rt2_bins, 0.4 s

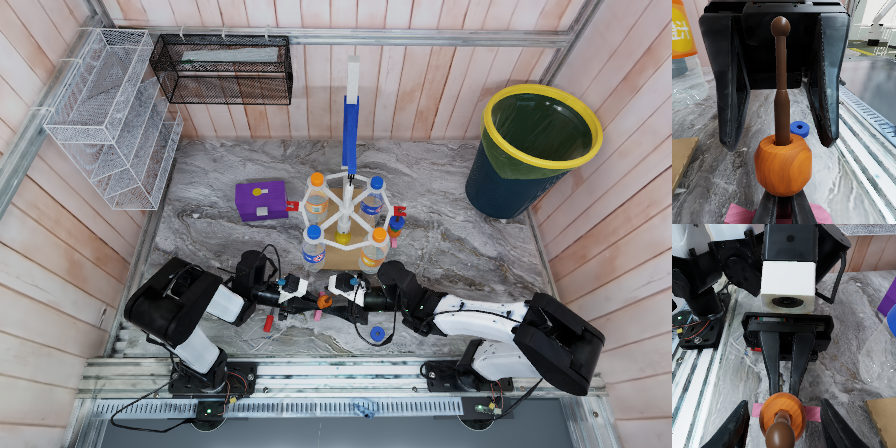R 148 29 125, 12 93 -36, 99 -12 0, 46. L 151 55 82, -17 -98 -14, -99 17 1, 7. Camera -130 20 947, 50 -1 -86, -1 -100 1

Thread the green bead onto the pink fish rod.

0 125 97 134 120 131 125 123 128 128 128 128 128 128 255
